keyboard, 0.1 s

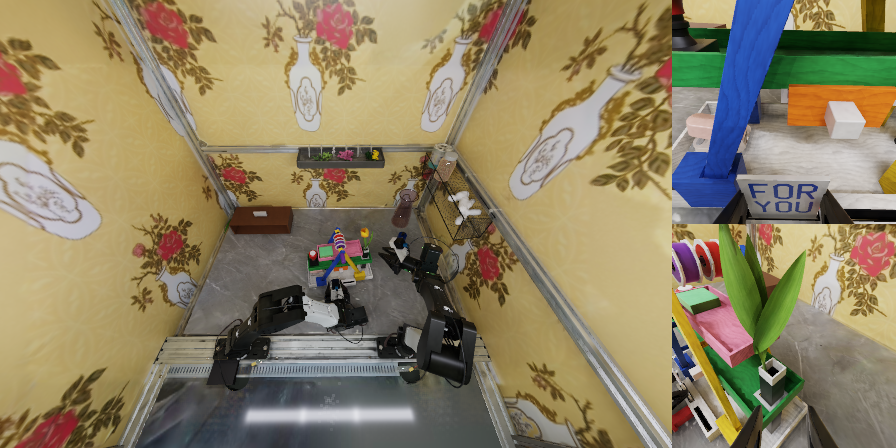R 191 698 443, -75 24 62, 63 -5 78, 30. L -10 840 369, -14 23 96, 99 -3 15, 47. Camera 893, 0 76 65, 100 1 0

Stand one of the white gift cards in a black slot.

R> x1 L> x45
